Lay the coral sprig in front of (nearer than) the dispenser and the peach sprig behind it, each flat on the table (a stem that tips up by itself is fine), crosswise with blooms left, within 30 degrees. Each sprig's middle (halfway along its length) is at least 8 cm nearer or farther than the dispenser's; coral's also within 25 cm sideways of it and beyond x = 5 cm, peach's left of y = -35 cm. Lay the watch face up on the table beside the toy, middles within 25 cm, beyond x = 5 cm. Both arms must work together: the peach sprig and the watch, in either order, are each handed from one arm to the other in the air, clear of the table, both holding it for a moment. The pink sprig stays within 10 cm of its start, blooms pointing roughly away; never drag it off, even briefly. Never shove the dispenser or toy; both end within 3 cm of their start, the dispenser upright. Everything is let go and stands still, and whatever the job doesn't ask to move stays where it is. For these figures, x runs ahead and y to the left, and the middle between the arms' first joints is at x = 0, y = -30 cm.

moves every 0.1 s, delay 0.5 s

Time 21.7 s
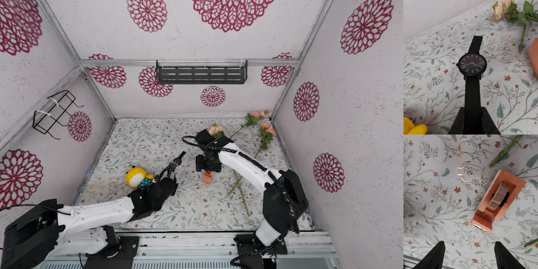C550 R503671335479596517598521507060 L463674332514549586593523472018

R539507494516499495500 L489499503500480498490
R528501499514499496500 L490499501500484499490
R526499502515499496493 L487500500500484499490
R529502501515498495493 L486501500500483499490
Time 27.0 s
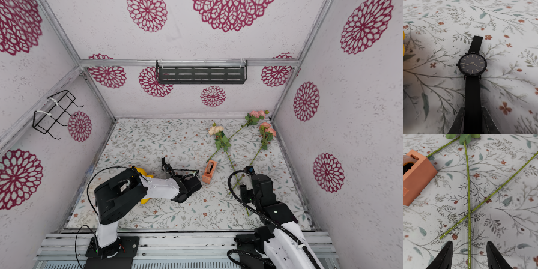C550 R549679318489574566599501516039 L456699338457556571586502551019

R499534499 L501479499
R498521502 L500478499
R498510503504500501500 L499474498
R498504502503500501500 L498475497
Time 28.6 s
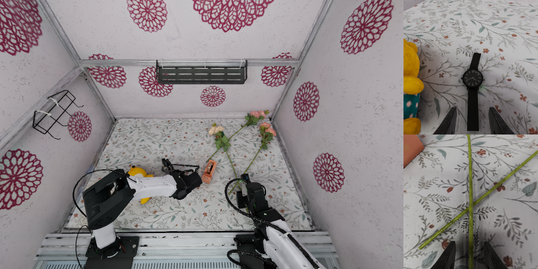C550 R549698318488574566599501517034 L456688338456556571586502552038

L501496499
hold
hold
hold
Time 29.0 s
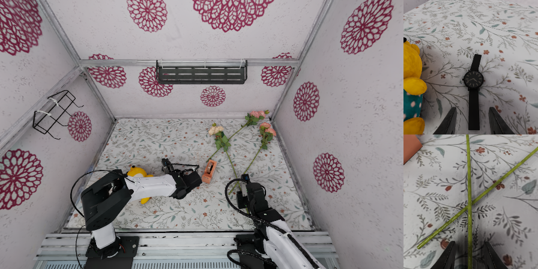C550 R549698318489575566599501516034 L456686338456556571586502552038

R500500500500500499467
R500500500500500499466
R500500500500499500487
hold
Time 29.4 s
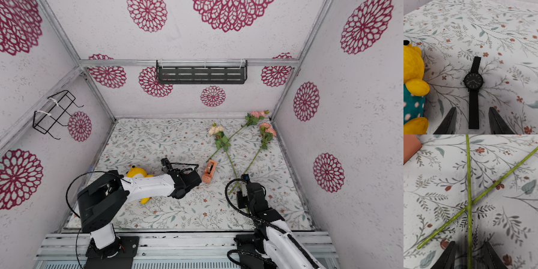C550 R549698318489575566599501516034 L456684338457556571586501552038

hold
hold
R498485501500496500497 L504491504498499495500
R496470502500492500497 L507483509496497490500
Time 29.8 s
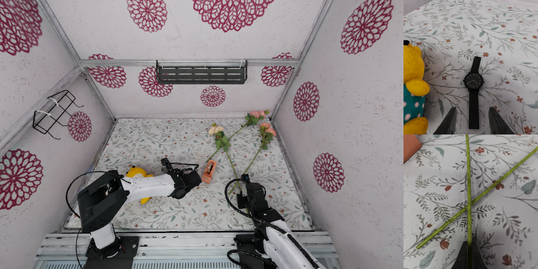C550 R549698318489575566599501516004 L456684338457556571586501552038

R494449504500490499497 L512471515494495484500
R491433507500488500497 L512465519493493481500
R478437512500484500497 L511465519491493480500
R468449516498481500497 L511468517489493480500
R460472518497479499497 L509475513488495483500
R457485520497480499497 L509481510488495485500
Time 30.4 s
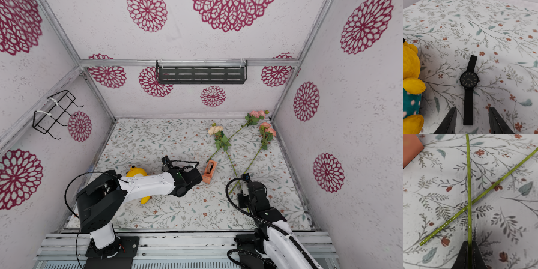C550 R549694318488575565598501518004 L458682339460560569585496552038

R457487523501481500497 L508489508488496487500
R468482521505487502497 L505501503490497492500
R466476528508487504497 L505504505490497493500
R463475531508486504497 L507502508490496492500
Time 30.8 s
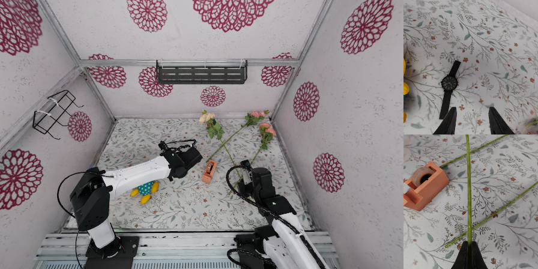C550 R544675324479574564595500531004 L464667348470571564578479559038

R455477535507483504497 L511494514490495489500
R464479527508487504497 L507497511493496491500
R463478527508487504497 L507499509492496491500
R461478528507486504497 L508501509490496491500
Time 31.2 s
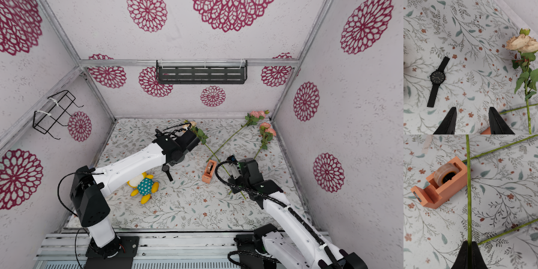C550 R534677327472580553589501546004 L467658351480579558572471563038

R456478532506484504497 L512497514491496489500
R463480526506486504497 L508500511492497491500
R467481521506487504497 L505505506492497494500
R470482518506488504497 L504509504492498496500
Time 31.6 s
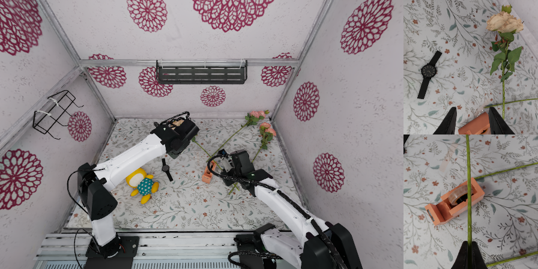C550 R525675334465579550583502556004 L470653356487583554566466568038

R470484518505489504497 L505510506493498497500
R473485516505490503497 L503511506494498497500
R476486514505491503497 L502510506495498498500
R478486513505492503497 L502510505496498498500
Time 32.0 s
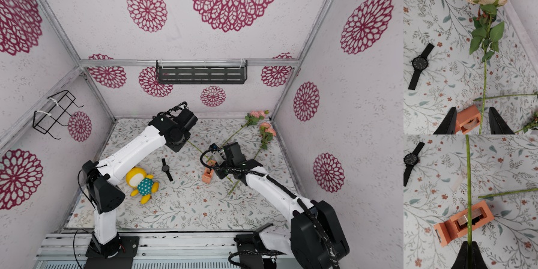C550 R515673341459579546576502565004 L473648359495587550559462571038

R481487511504493504497 L502510506496498499500
R482487511504493504497 L501512505497499500500
R482487511504493503497 L501513505497499500500
R481487511504493503497 L500513504497499501500
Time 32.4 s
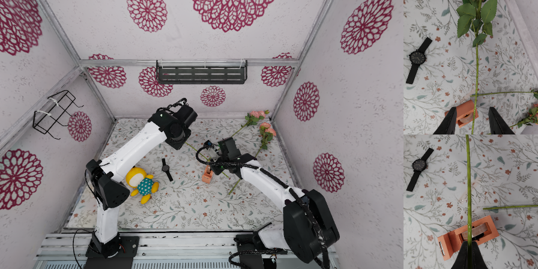C550 R510672345455578543571502571004 L475647360499589546557462573038

R482488509504494503497 L500513504497499501500
R485489506503495503497 L500512504
R488490505503496503497 L500507503
R489489505503496503497 L500501502
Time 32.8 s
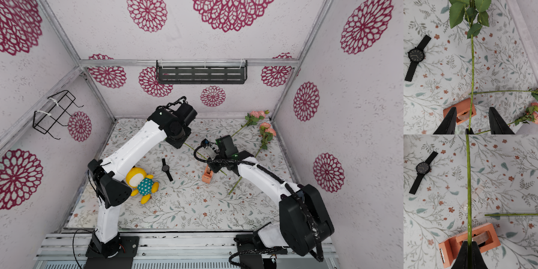C550 R507671346453578542568501573004 L475646361500589545556462574038

R489490505503496503497
R489490505503496503497
R491491504502497503497
R494494503502498502497
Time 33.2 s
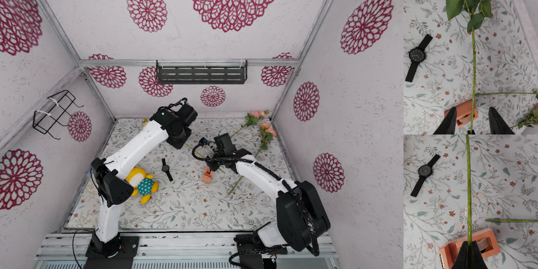C550 R505670348452577541566501575004 L475649361499590543555465575038

R496497502
R498499501
hold
hold
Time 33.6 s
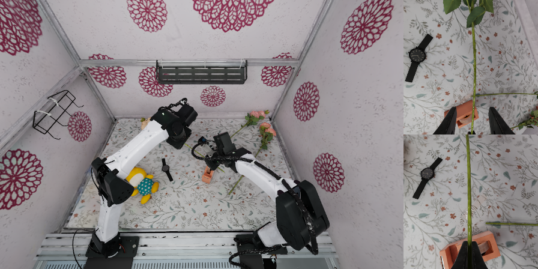C550 R504669349450576541564501576004 L475650362499591542555465576038

hold
hold
hold
hold
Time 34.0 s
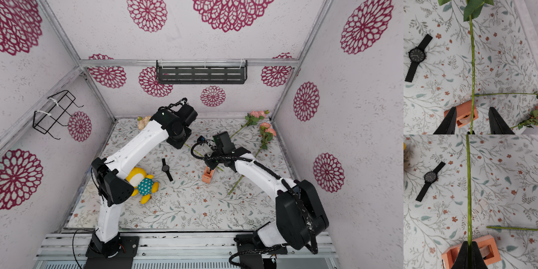C550 R502668349448575541563501578004 L475649362499590543555465576038

L500513507
L500524513500501500500
L500526512
L500527512
L503524511
L503526510500503501500
L502526509499503502500
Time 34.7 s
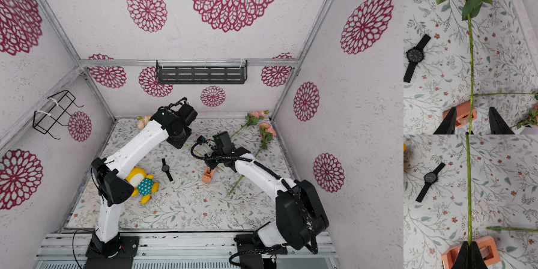C550 R502668349448575542563501578004 L475650363500590543555464576038

L501520506499502502500
L501518505
L500517503
L499518502498502502500
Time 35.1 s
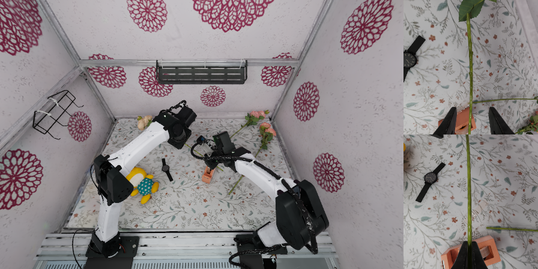C550 R502668349448575542563501578004 L475656367500590544554463576038

L499519502498502502500
L499519502498502502500
L499519502498502502500
L499517501498502502500
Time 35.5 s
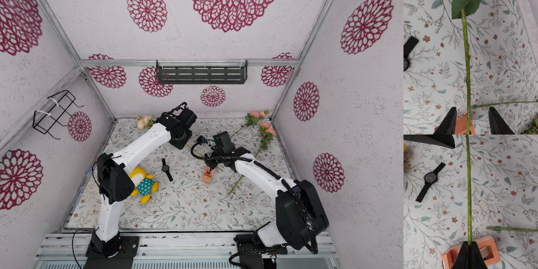C550 R502668349448575542563501578004 L475660369500590545554462575038

L499514499498502502500
L499512498498502502500
L499511497498502502500
L499511497497502503500
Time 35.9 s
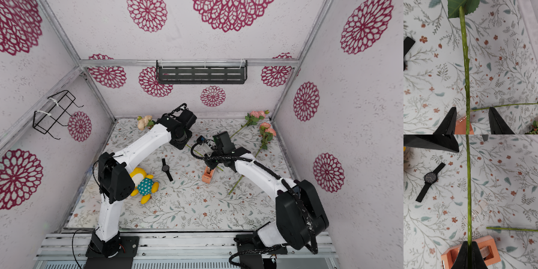C550 R502668349448575542563501578004 L475663371501589545554462575038

L498510497497501503500
L498508497498501502500
L499505497
L499502497
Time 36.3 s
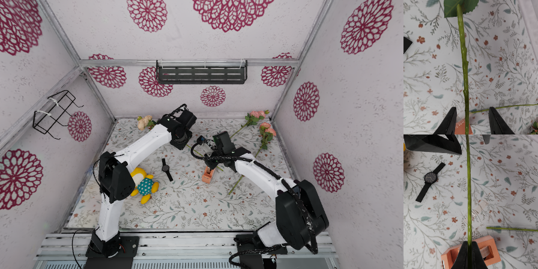C550 R502668349448575542563501578004 L475664372501589545554462575038

L500498499
L500498499
L500498499
L500497499
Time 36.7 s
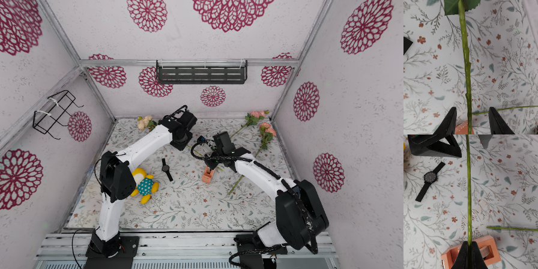C550 R502668349448575542563501577004 L475667371500590544556464575038

L501496500
L501496500
L501496500
L501496500
L501496500
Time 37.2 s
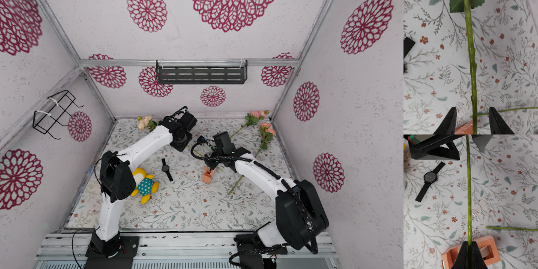C550 R502668349448575542563501577004 L475668371499590543556465575038

L501496500501500500462
L501496500500500500462
L501496500500500500484
L500497500
L500497500
L500497500
L501498500
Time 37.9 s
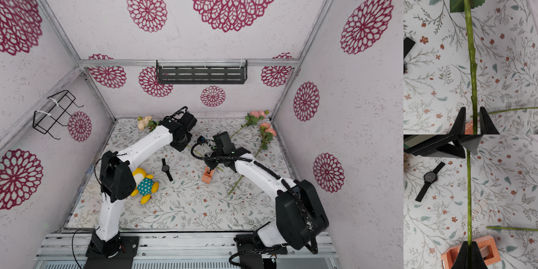C550 R502668349448575541563501578004 L475668371499590543556465575010

L502499500
R502502499 L503501500
R502502499 L503502500
R502503499 L502503500
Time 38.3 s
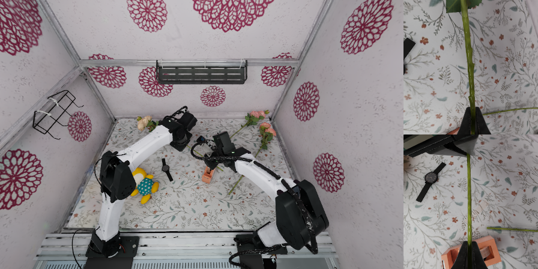C550 R502668349448574541563501578004 L474667371498590543556465575003

R502503499 L502503500
R502503499 L502503500
R502503499 L503503500
R502503499 L502502500
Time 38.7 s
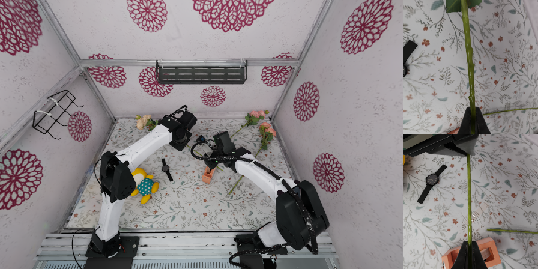C550 R501667349447574542562501578004 L474666371498590543556465575003

R501502500
hold
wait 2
R500501501500500499529
R500501501499500500529
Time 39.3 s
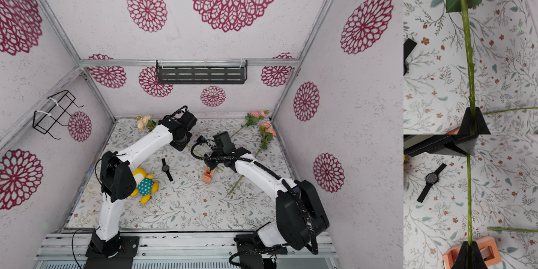C550 R502668349447574541563501578004 L474667371498591542556466575003

R499500501500500500521
R496496501 L496501501
R495493501502499503500 L496501501
R496493501501499503500 L496501501
R503480497501499503500 L496501501
R509468492501499503500 L496501501
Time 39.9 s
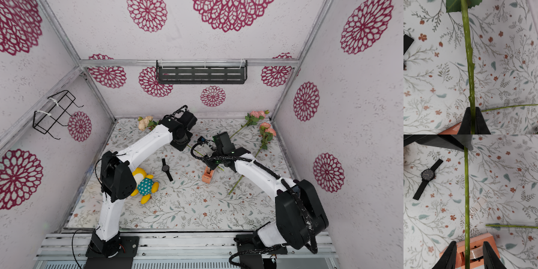C550 R503669349450576541564500577032 L476667370501591542556465575003

R508469492502499502500 L496501501
R518474494501506502500 L489506506501495501498
R526485495498512501500 L482510511500490501498
R533497498495518500500 L473515517500484500498
R536504501494521499500 L464518523500480500498
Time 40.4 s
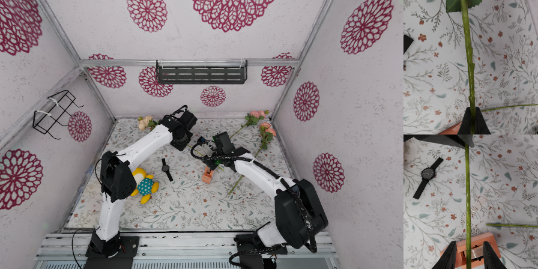C550 R503669348450577540564501577032 L476666371501591542556465575003

R530509500494519499500 L468520521499482501498
R531513500494520499500 L468524521498481501498
R532513500494521499500 L469524522499480501498
R529509500495519499500 L474518519500483500498
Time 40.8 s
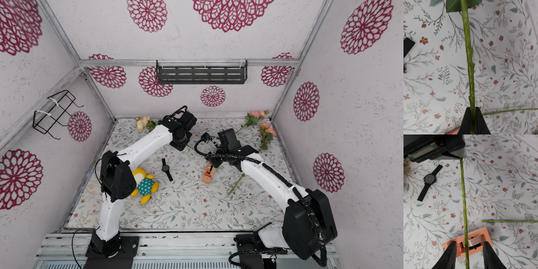C550 R508661348451575545568501573032 L474667372498590543553464577003

R531507501496520500500 L470517520500481500498
R533509501496522500500 L468518521500479500498
R529508500496519500500 L474517518499482500498
R529508501496519499500 L475528513498483501498
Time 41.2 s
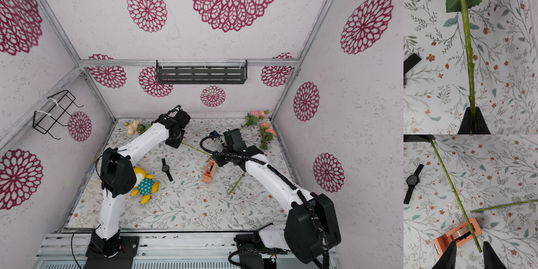C550 R516663350460578549580504559032 L464672379490590542538464586003

R530508501496520499500 L478536508497484501498
R529509500496519499500 L482535506498486501498
R533512501495522499500 L487539504498489501498
R536515500494524499500 L490540502499491501498
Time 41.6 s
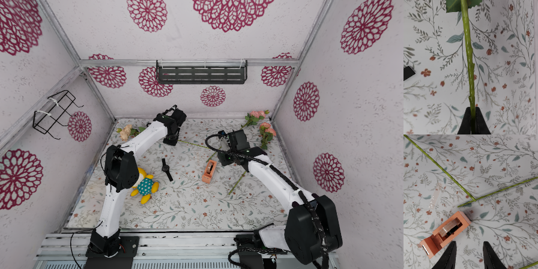C550 R525665351470580552590506543032 L456677386483589541521462590003

R541518501492527499500 L493540499498494501498
R543521501491528498500 L494540499498496501498
R543521502491529498500 L495530499498497500498
R542517502492529498500 L496519499
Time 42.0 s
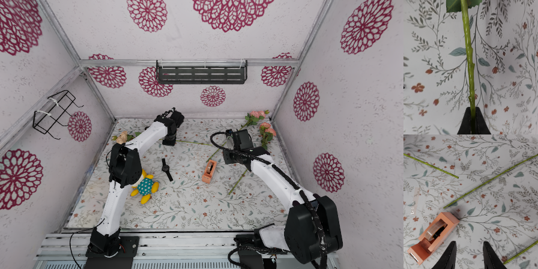C550 R532666353479581555596507527032 L450685389477590538508463593003

R542512504494529498500 L496512499
R542510506495529498500 L495510498
R542510506495529498500 L494511497497499501498
R539511504494527498500 L494511496496499502498
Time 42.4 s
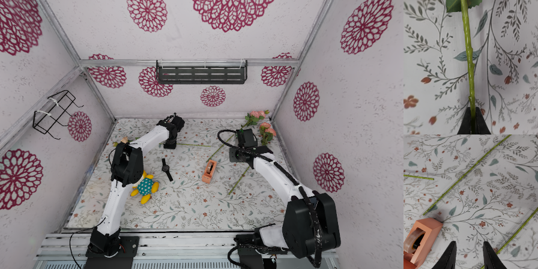C550 R543670355492584553600507503032 L449694389475590536503463593003

R530508501495521498500 L494511496496499502498
R526506499496518498500 L496509497497500501498
R523505498497516498500 L498504498
R523505499497515498500
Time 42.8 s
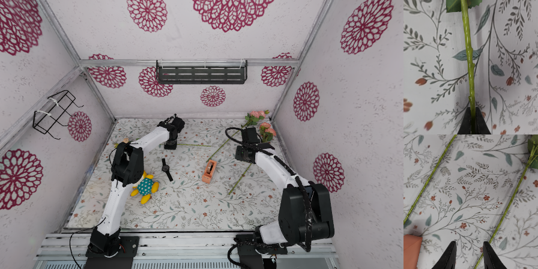C550 R554675357506588547597506476032 L450695390475589538502462592003

R521506499496514498500 L501500498
R518505499496512498500 L502500498
R513503498497509498500 L503501498
R513503496497508498500 L503501498
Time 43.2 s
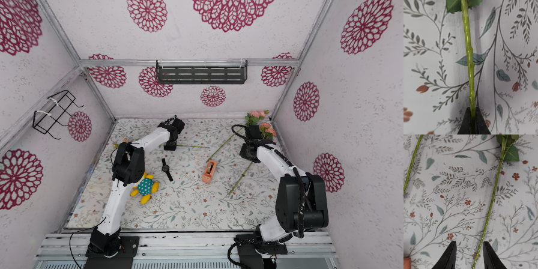C550 R562677359515590541590505457032 L448698390473589536502463593003

R513503496497508497500 L503500498
R515504497497509497500 L503500498
R515504498497508497500 L503500499
R513504497497507498500 L502500499
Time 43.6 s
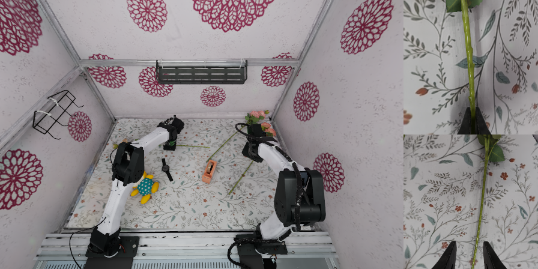C550 R567679360520591538585504447032 L448698390473589536501463593003

R510502496498505498500 L502499499
R508501496498504498500 L502499499
R507501496498503497500 L502498500
R507501496498503497500 L502498500
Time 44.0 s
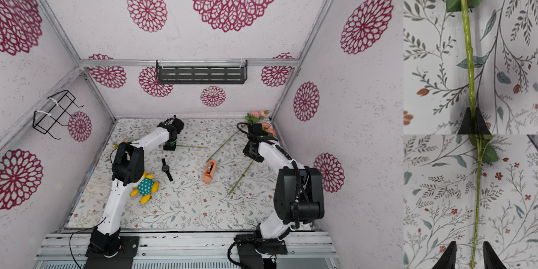C550 R569679360521591536582503443032 L448698390473590535502464593003

R506501496498503497500 L502498500
R505501497498502498500 L502498500
R504501498 L502498500
R502501499 L502499500
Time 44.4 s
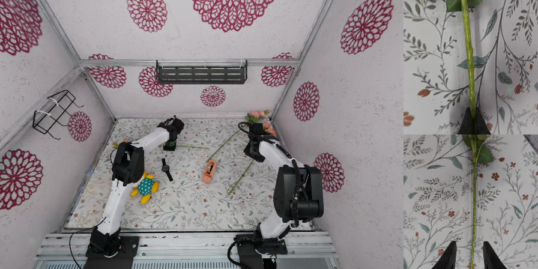C550 R570680360522591534580503440032 L447699389473590535503464593003

L502498500
L502498500
L502498500
L502499500
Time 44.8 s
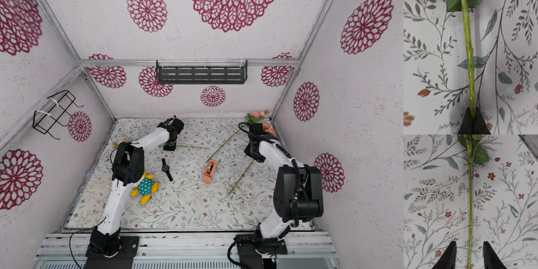C550 R571680359525591533579501439032 L447699389473590535503464593003

R499515501 L501497500500499500540
R499530501 L501495501500499500540
R498529501 L498495500500500501526
R498534499 L495498497499500504500
R498532503 L494496498499500504500
R498533503503500500500 L494485498499500504500
